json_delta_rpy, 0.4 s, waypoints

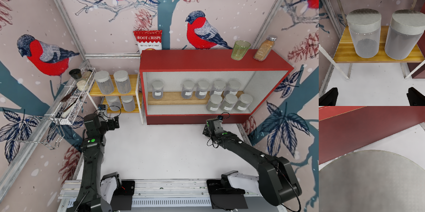R 310 -297 109, 62 -31 -72, -42 -91 2, 80. L 321 354 256, 90 0 -44, 0 -100 0, 92. Camera -123 66 883, 65 0 -76, -1 -100 0

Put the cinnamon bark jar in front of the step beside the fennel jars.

{"right": {"position": {"x": 65.5, "y": 90.0, "z": 110.4}, "rotation": {"roll": -1.5, "pitch": 1.1, "yaw": 2.7}, "grip": 0.80}}
